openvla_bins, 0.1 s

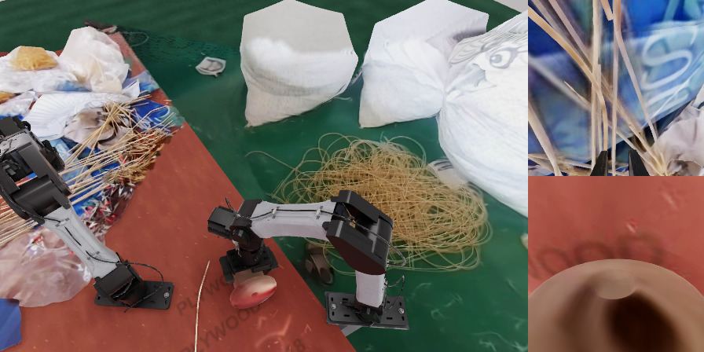R -44 270 815, -7 79 61, 93 -17 33, 91. L -673 -39 986, -24 14 96, -49 -87 0, 17. Camera 869, 1 -57 -82

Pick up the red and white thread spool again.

128 128 128 128 128 128 237 128 128 128 128 128 128 55
